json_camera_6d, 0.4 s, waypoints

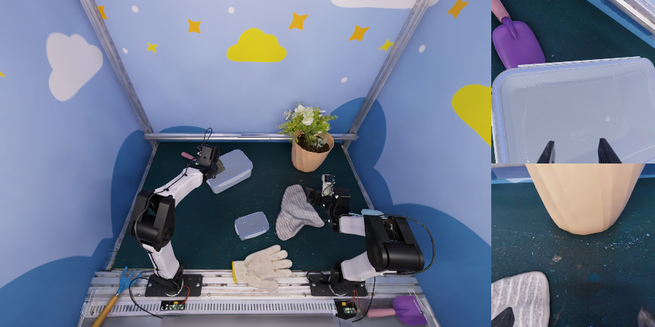R 338 122 944, -10 -40 91, 99 -1 11, 93. L -143 20 947, 5 -5 100, 88 -48 -7, 31. Camera 876, 1 -64 -77
{"right": {"position": [0.338, 0.122, 0.944], "rotation": [0.037, -0.917, -0.397, 0.994, -0.007, 0.107], "gripper": 0.093}, "left": {"position": [-0.143, 0.020, 0.947], "rotation": [-0.478, -0.878, -0.019, 0.877, -0.476, -0.067], "gripper": 0.031}}

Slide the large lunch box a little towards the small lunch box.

{"right": {"position": [0.338, 0.122, 0.944], "rotation": [0.037, -0.917, -0.397, 0.994, -0.007, 0.107], "gripper": 0.093}, "left": {"position": [-0.101, -0.004, 0.972], "rotation": [-0.579, -0.803, 0.142, 0.810, -0.587, -0.020], "gripper": 0.015}}
